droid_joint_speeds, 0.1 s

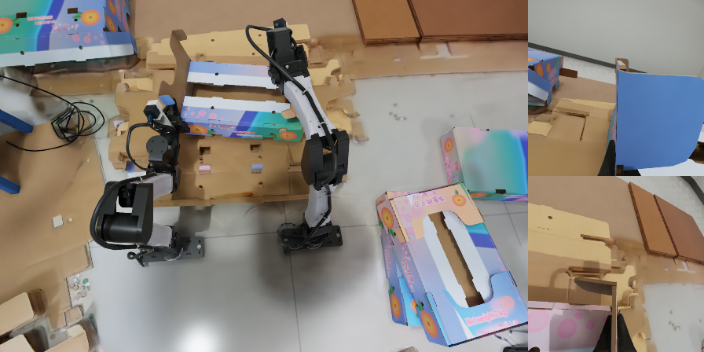R joints 12 109 104 -33 33 -11, 535 -208 279, 76 -39 -52, -12 -87 47, 3. L joints -8 85 24 69 -2 -15, 406 182 244, 98 -9 15, -13 -96 26, 3. Camera -151 -29 1017, 36 -6 -93, -8 -100 3

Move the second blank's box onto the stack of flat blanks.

[-0.01, -0.01, -0.08, 0.07, -0.01, -0.01, 1.00, 0.00, 0.02, -0.03, 0.05, 0.00, 0.00, 1.00]
